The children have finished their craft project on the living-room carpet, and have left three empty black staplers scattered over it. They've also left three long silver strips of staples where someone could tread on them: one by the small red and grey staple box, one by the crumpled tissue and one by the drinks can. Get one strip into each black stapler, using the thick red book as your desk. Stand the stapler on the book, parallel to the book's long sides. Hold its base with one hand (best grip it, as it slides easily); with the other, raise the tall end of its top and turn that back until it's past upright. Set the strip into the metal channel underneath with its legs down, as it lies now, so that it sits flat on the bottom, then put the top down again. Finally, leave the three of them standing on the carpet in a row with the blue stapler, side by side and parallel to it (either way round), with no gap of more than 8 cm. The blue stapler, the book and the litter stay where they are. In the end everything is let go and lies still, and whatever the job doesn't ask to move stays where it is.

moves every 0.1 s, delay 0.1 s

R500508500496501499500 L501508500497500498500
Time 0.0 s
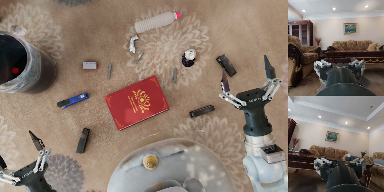C586 R561629282471471591596487526102e606642125 L412645233455490589589500545101e485643084

R499515500493501499500 L502516500493500496500
R498530498486502498500e524482500 L506531499486500493500e473487484
R498544497479504496500e531478502 L508543498480500490500e462486483
R493557495473503494500 L514556499475502487500
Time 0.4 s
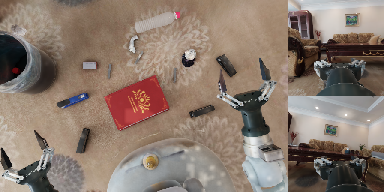C586 R562640282474487596596488525102e609639125 L412656232454508588588500547101e480642082

R494563495470504495500 L514563498472501484500
R495564495469504495500e511511518 L512564499471501484500e462525519
R494563496469504495500e509525531 L512561500471501485500e437529528
R492562497469503495500 L512563500470502486500
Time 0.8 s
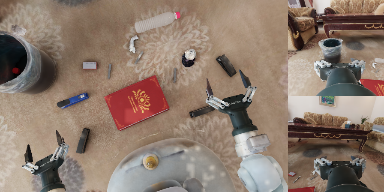C586 R560669279481535592597492523102e615639130 L417685230462555574589499546101e464645086

R493562499469504496500 L511565501470502485500
R494563500470503496500e571504620 L510577494465508486500e349467573
R496573497466500492500e569489640 L508586490460513486500e360454592
R497583494464496490500e552476644 L498581486462523492500e374431600
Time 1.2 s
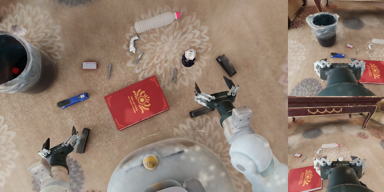C586 R556692278485568571598499521102e626647158 L427708232482583552591495540101e423644104

R500589494463492488500e533469640 L488570485467531497500e399418603
R499585496471482487491e522457626 L480551485478536502492e430416586
R497574500481473489491e508452606 L480538485485541504492e451420574
R492550500495468495484 L476530483490546505490e465425561
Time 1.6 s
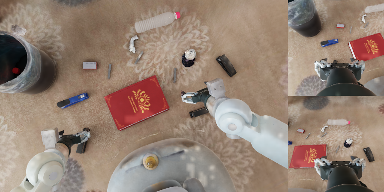C586 R549723274482592535591502540097e639637201 L433727232502596529600496506098e392624134

R486530499505465500489 L476525481493551505494e477440544
R481521491506465504485 L475522481495553505493e486455531
R481516493506466507490e502479520 L478519482496550504495e492472523
R483515495505466508486e499484520 L486515488497546502493e497485521
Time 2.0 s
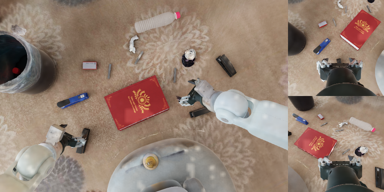C586 R540734272463589526559501581079e640628217 L430735229513597521586500448089e385608150

R484516496504466508490 L493512495498541501494
R483516497503467509485 L496511499500537501492
R482515497502467510490 L497511499500536501495
R485515499501469509487 L497511498500536501493
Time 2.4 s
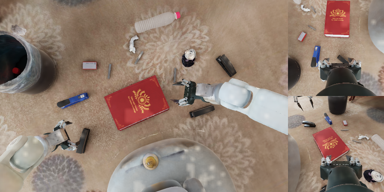C586 R530739269441581506510501599063e636626225 L429740227522597509539500408081e384605159

R487515501500472508492 L497510500500536500495
R489512502499478506491 L497510499499536500493
R492510503499482505494 L496510500500536501495e506509521
R495508503499488503495 L497511500500536500493e507511520
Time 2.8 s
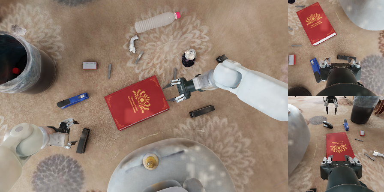C586 R522743267434572480471500596050e626633232 L429744226524597496484500401074e386606170

R498507503499493501500e485511505 L500511499499536500495
R501504501500497500500e493507500 L498510500500536500493
R500501502 L498510500500537500495
L497510500499536501492
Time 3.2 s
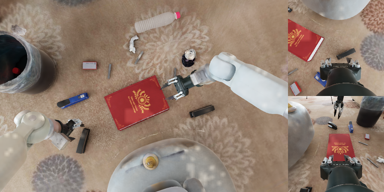C586 R521745267435571473462500592047e621636235 L429748226519597484434501425067e390609179

L500510500499536500494
L499510500500536500493e511508521
L499510499499536500495e512506521
L502510498499534500494
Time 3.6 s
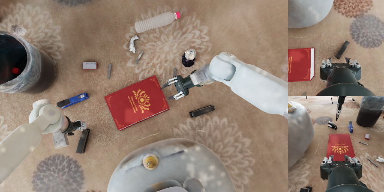C586 R521745267435571473462500592047e621636235 L429752226508597476404500471060e395611189

L500509499499531501495
L500506499499525500495
L497504500500521501500
L495503499500514501500
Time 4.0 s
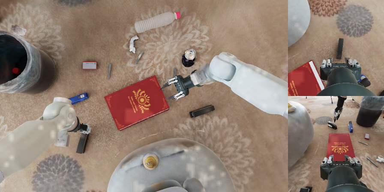C586 R521745267435571473462500592047e621636235 L430755226497597475401500513054e401609200

L501502497499509500500e512489519
L499501500500504501500e509490515
L498500501
L498500499
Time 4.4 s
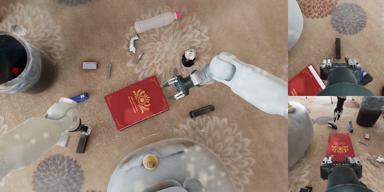C586 R521745267435571473462500592047e621636235 L430756226494597475403500524054e404606206

hold
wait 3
L499503495
L498507489
L496514477e504500504
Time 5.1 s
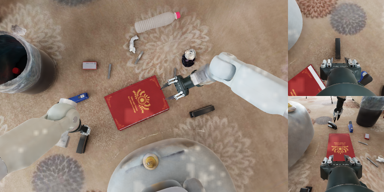C586 R521745267435571473462500592047e621636235 L429757225494597476403499524054e404607206

L495520471499499500500e506502506
L495523475
L496526482
L497528488
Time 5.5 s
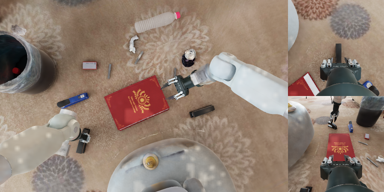C586 R521745267435571473462500592047e621636235 L427765215494597475403500523054e406609207

L497528491e515517510
L497521494e515511512
L495514497
L497507499
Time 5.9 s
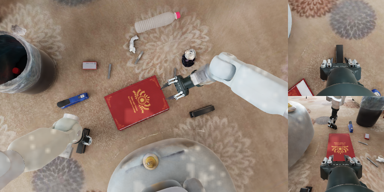C586 R521745267435571473462500592047e621636235 L427774212494597475403500523054e410615209

L499503499
hold
hold
L500502500
L500503500
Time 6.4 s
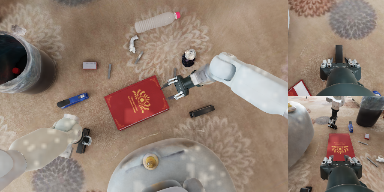C586 R521745267435571473462500592047e621636235 L426775212494597475403500523054e411616209

L500503500
L500503500
L500504501e508499509
L501504501e510499510
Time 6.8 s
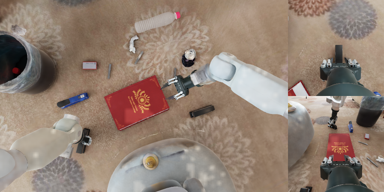C586 R521745267435571473462500592047e621636235 L427777211494597475403500523054e412617209

L498503502
L498503501
L500503500
L500500500
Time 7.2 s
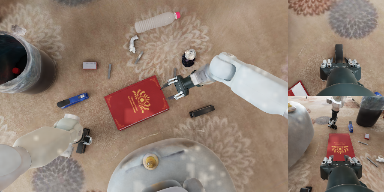C586 R521745267435571473462500592047e621636235 L426778212494597475403500523054e414617211

hold
L500499500
hold
hold
L500497499
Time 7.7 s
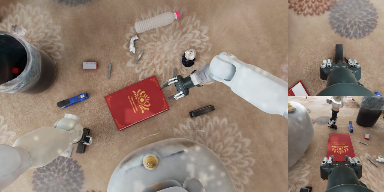C586 R521745267435571473462500592047e621636235 L427777212494597475403500523054e414617211

L500495498
L500496499
hold
L500500500500499500460
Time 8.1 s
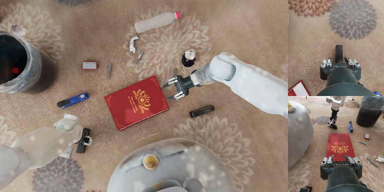C586 R521745267435571473462500592047e621636235 L426776212494597475403500523054e413616211

L500500499500499500460
L500500500500500500460
L501500500500500499470
L501500500500500499470
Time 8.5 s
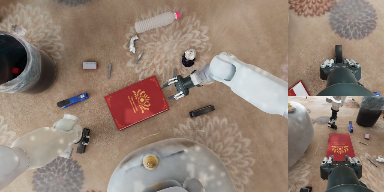C586 R521745267435571473462500592047e621636235 L426776211494597475403500523030e413616211

L500500500500500500470
hold
hold
hold
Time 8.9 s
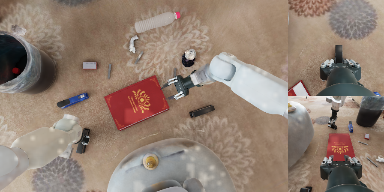C586 R521745267435571473462500592047e621636235 L426776211494597475403500523030e413615211

hold
L500493500
L500485500
L499469500
L500457499
L507453503500495500490e490458501
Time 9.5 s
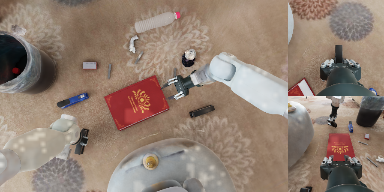C586 R521745267435571473462500592047e621636235 L426768212494597475403499523030e410609211

L514456505500490499490e493461501
L523471512500482499490
L530486517500474500490
L539495523500469500490
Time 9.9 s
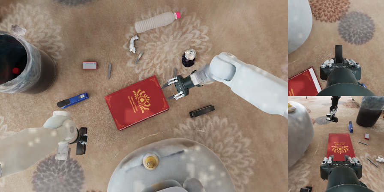C586 R521745267435571473462500592047e621636235 L433753215500597474400500500030e407597211

L540499527500465500490
L541500528501464500490
L541500528501465500490
L542500526500465500490
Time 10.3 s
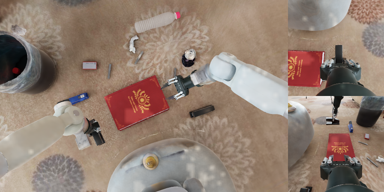C586 R521745267435571473462500592047e621636235 L450752225512597477413499450030e407601211

L542500527500464500490
L542499527500464499490e497523490
L543499526500464499490e497526489
L543499525500464499490
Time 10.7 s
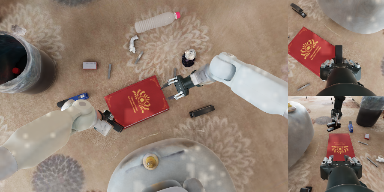C586 R521745267435571473462500592047e621636235 L467752237522597487452499412030e408608209

L545498525501465499490
L544498524500465499490
L544498522500466499490
L538502520500472499490
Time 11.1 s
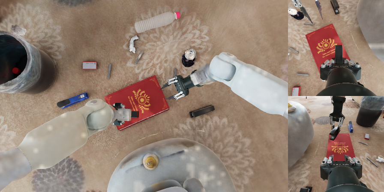C586 R521745267435571473462500592047e621636235 L484752247525597501505500400030e410619206

L534504516500477498490
L521515512500483499490
L513524508500489500490
L504523504500494501490e514509507
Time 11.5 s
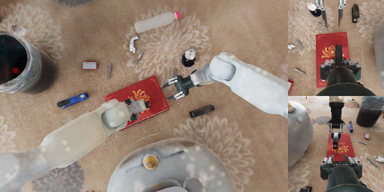C586 R521745267435571473462500592047e621636235 L495756253525597509534500406030e415631204

L501516502e510499511
L497509503
L498506502
L500503501
